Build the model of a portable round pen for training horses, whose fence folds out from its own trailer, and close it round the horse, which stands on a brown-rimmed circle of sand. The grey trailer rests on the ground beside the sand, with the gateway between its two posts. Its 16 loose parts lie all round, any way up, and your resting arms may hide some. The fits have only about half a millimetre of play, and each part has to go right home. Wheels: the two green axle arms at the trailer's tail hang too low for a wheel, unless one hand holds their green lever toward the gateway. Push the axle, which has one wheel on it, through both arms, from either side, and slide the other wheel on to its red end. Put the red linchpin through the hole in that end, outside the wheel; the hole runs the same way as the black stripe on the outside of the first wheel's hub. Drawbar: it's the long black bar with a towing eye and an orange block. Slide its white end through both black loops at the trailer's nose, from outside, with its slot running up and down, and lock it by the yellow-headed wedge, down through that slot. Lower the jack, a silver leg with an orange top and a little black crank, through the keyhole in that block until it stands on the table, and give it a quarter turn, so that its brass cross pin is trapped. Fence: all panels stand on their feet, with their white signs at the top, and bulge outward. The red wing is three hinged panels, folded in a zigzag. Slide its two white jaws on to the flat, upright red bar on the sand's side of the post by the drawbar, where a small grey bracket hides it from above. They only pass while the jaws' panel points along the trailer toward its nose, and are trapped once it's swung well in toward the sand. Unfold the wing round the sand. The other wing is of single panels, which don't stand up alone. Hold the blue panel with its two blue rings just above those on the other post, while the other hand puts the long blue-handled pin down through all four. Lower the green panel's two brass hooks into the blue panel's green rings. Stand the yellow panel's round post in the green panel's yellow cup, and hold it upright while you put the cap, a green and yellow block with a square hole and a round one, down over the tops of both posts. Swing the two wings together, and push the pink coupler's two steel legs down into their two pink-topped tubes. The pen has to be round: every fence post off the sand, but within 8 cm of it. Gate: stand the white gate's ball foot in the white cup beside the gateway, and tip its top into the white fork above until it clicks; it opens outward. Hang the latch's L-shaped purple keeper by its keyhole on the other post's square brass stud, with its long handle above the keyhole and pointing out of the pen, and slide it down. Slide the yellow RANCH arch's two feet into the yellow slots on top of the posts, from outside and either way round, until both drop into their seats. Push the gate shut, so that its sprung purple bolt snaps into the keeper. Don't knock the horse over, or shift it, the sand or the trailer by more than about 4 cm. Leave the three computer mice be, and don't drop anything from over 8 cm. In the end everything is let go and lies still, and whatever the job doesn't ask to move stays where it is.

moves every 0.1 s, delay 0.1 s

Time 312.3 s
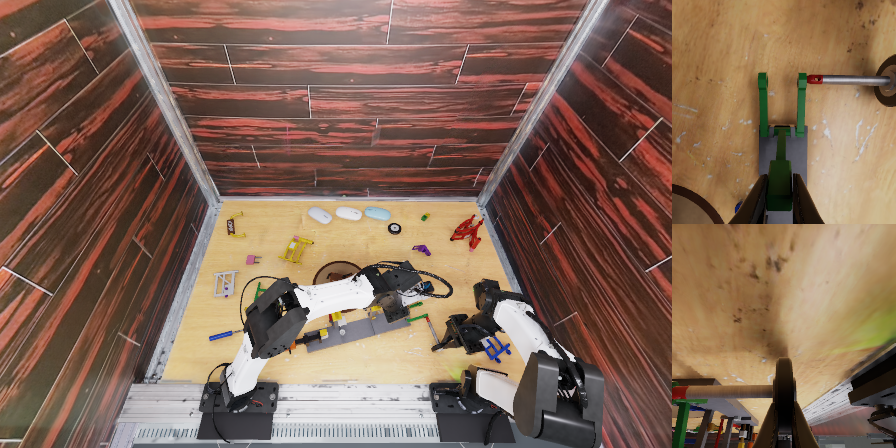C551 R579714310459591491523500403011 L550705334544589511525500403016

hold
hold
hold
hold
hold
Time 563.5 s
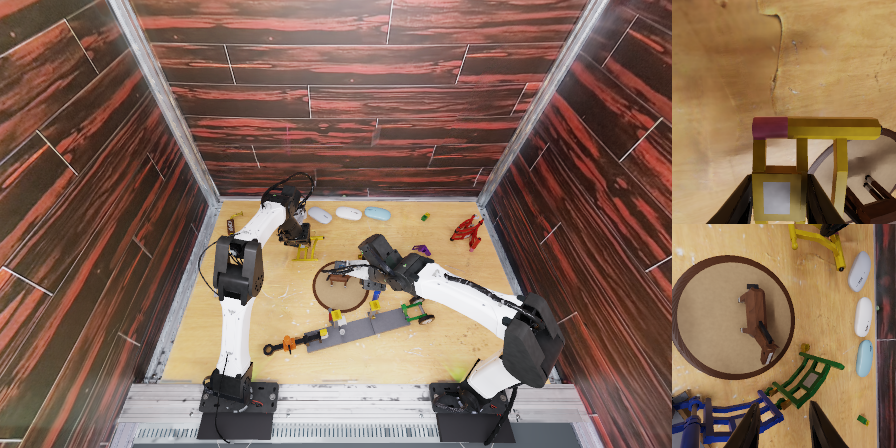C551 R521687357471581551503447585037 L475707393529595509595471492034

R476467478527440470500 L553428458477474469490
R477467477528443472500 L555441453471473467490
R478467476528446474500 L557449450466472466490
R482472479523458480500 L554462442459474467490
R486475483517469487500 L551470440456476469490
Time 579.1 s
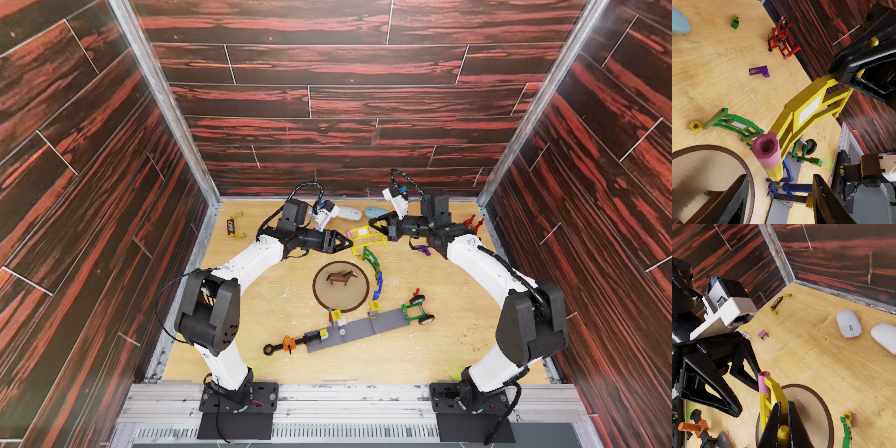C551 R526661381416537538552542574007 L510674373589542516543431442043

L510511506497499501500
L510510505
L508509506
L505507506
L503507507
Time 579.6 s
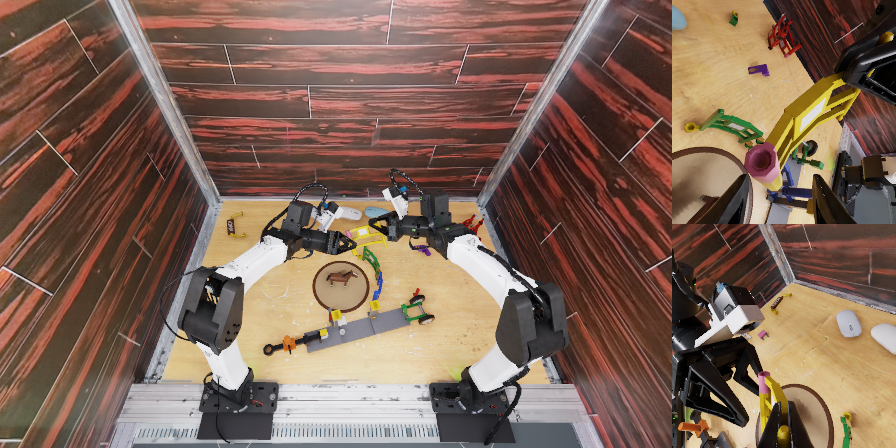C551 R526661381416537538552542574007 L513676372589543515544431442043

L503506506
L503506506
L503506506
L502505505
L502500504
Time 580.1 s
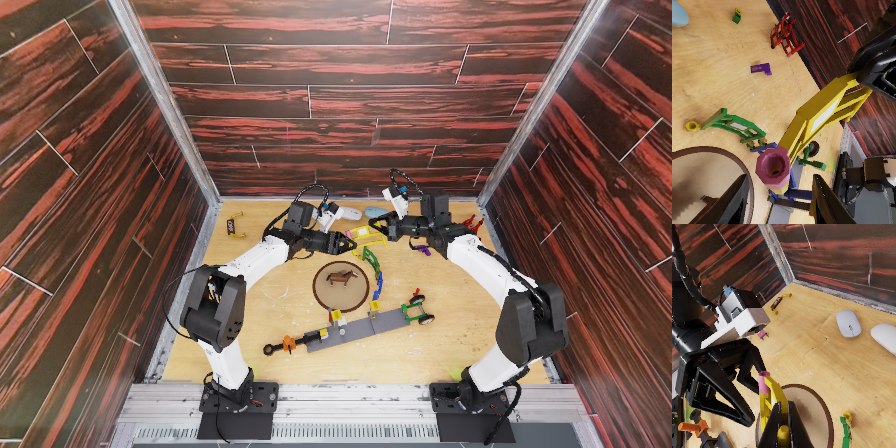C551 R526661382416537539552542574007 L513678373589544515544430444043

L502496503
L501495502
L501498500
hold
hold
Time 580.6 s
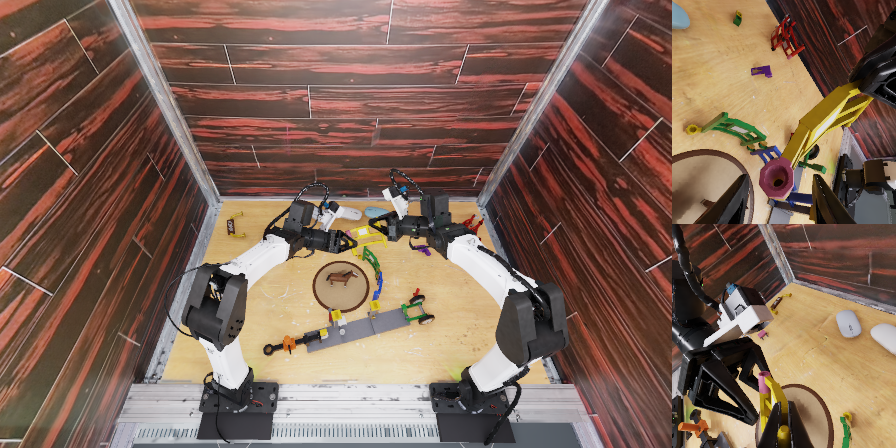C551 R526661382416537539552542574007 L514677374589543516544430444043

L500501499500501500472
L499501499499501500472
L499501499499501500470
L499501499499501500484
L500500499500501499487
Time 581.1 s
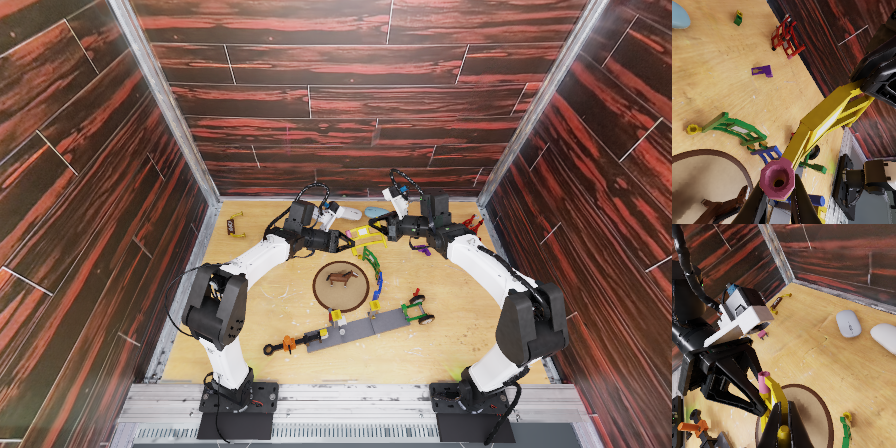C551 R526662382416537539552542574007 L514678374589544516544430444014

L500500499500501499487
L500500499500501500487
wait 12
R500500500501500500520
R500500500501500500520
R500500500500500500515
hold
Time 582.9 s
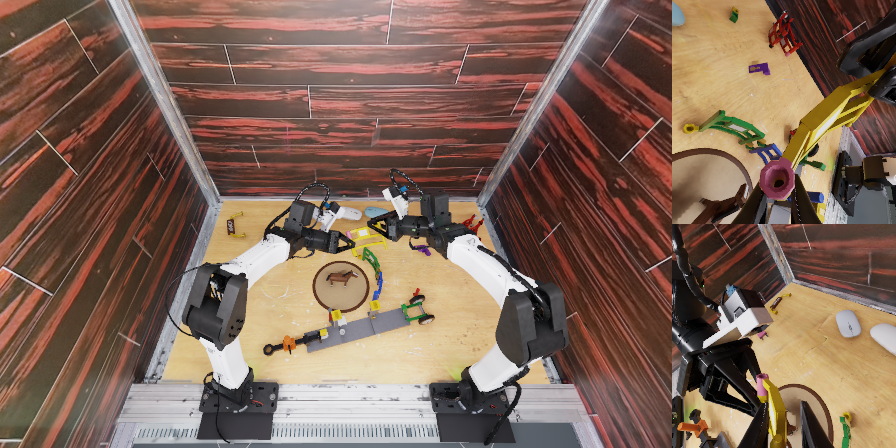C551 R526662382416537539553542574025 L514678373589543514543430443014

L499500503
L499500503
L499500503
L499500502
R499501499 L498502502499497501490
R499502498 L498504502499497502490
R507500495499499500500 L481506506499492507490
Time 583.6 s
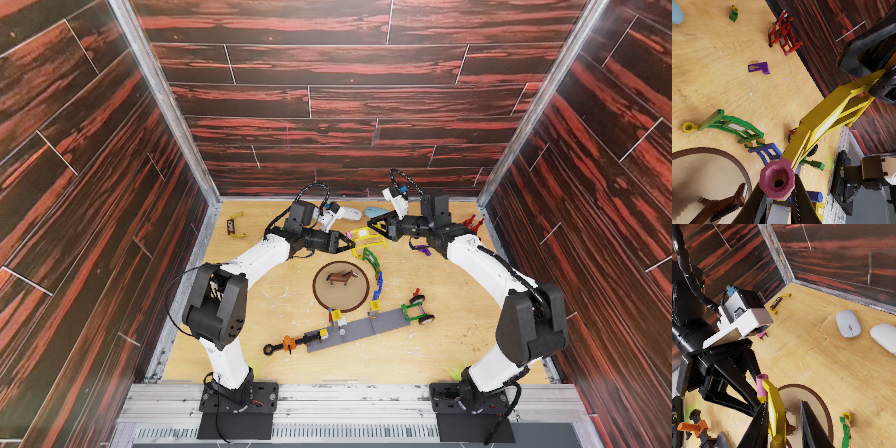C551 R526661382416537539553542574025 L514678373589544514543430444014

R514498491 L464508510500487513490
R524497491498502498500 L441506509500482519490
R532496492497505497500 L423500508502478524490
R535504508494513495524 L413493499502478527490
R534514525492521493524 L411493490501479529490
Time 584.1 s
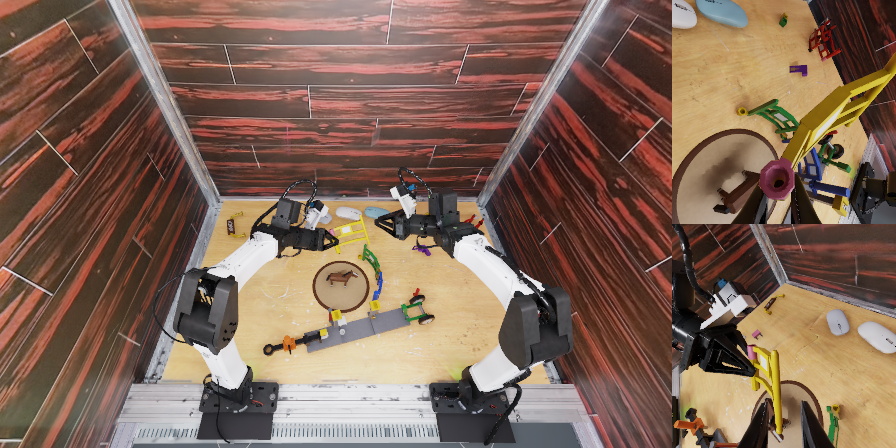C551 R533660383418538542556541572031 L498679378577557529564438454014

R531529544489528490513 L412497479498481529490
R531537558488534489500 L413499472496482530490
R535546564487538488500 L415499463494483530490
R540550562487540488500 L418499457492484530490
R544548559490542488500 L421499449490485529490
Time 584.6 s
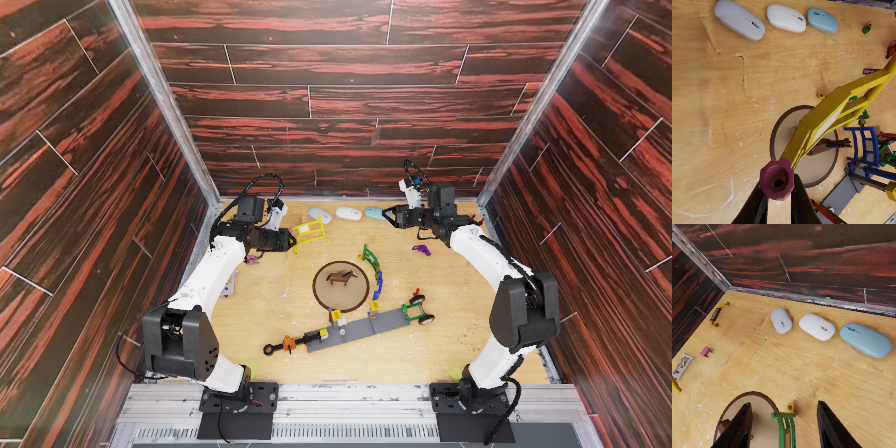C551 R544671400441553561581538545049 L465675373545577545589462475014

R547545556492543488500 L423498443488486529490
R552545552494545487500 L429496439488488527490
R555545550496546487500 L435495436487489526490
R558545543499547486500 L449493446490491520490
R559546537501548485500 L462492456493493515490
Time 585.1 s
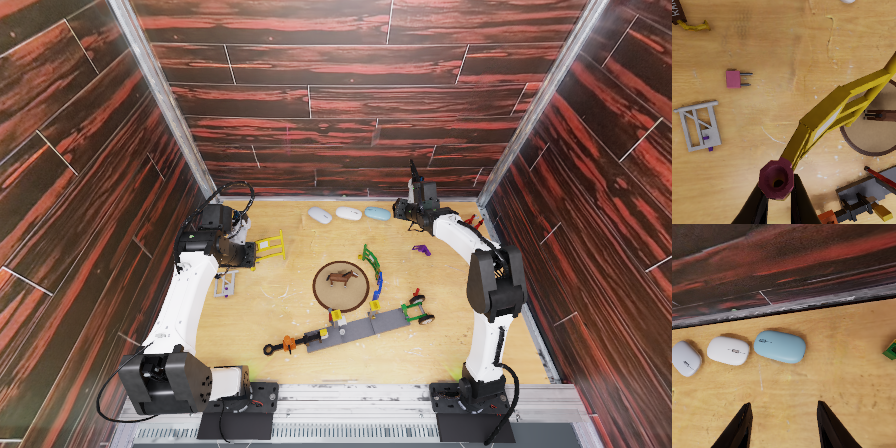C551 R560691422485566574597526496049 L439672356512590542599489495014

R560544529504548483500 L477495471495496510490
R559541524507548482500 L486497481497498507490
R555537516509546482500 L492498488498499505490
R552534510510543482500 L494498490499499504490
R540530504509534485500 L494498491499499503490
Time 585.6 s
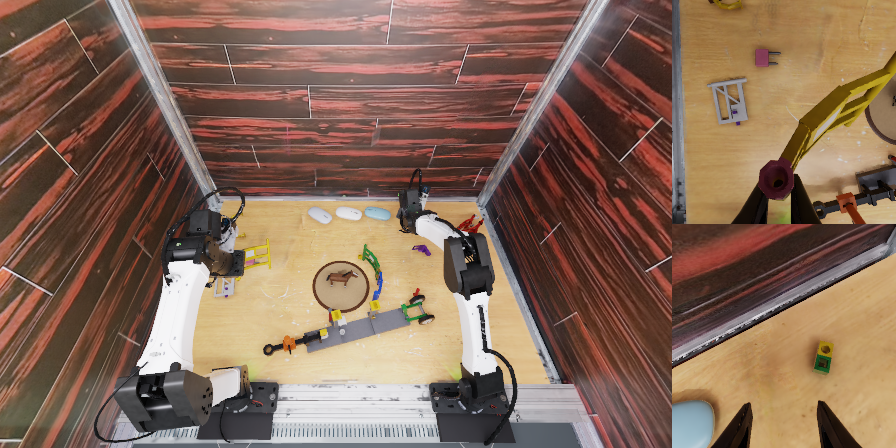C551 R579711433537562569585507448049 L433671350503592539600497499014

R528527500506525488500 L495498491499499503490
R517515497504516491500 L496498492
R510504497504510494500 L497499494
R506497496503507496500 L498500497
R504497497502505497500
